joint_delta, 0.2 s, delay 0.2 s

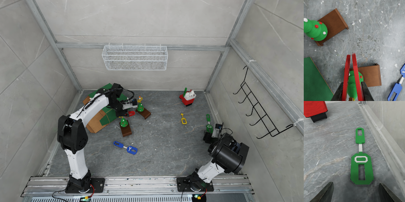R joints -43 94 18 42 -29 -14, 305 -475 31, 86 -14 -49, -19 -98 -6, 66. L joints -21 112 101 -64 19 53, 381 99 145, 10 -40 -91, -97 -23 -1, 25. Camera -124 -42 876, 65 -2 -76, -1 -100 2

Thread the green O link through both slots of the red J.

R497486513518506490501 L500502499498499500488
